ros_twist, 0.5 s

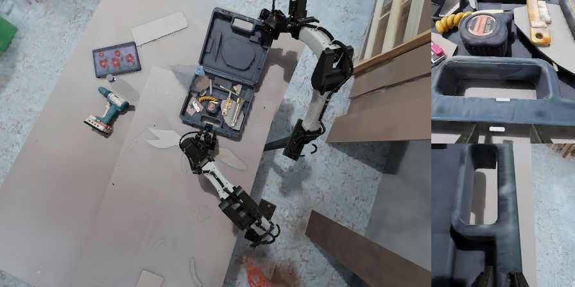R 419 -634 117, 76 -16 -63, 11 -92 36, 18. L 428 -61 39, 13 -81 -58, -99 -16 1, 45. Camera 337 56 938, 4 -8 -100, -90 -45 0

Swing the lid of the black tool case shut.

right_twist: {linear: {x: -0.021, y: 0.112, z: 0.160}, angular: {x: -0.71, y: -0.11, z: 0.00}}
right_gripper: {position: 0.000}
left_twist: {linear: {x: 0.000, y: 0.000, z: 0.000}, angular: {x: 0.00, y: 0.00, z: 0.00}}
left_gripper: {position: 0.044}
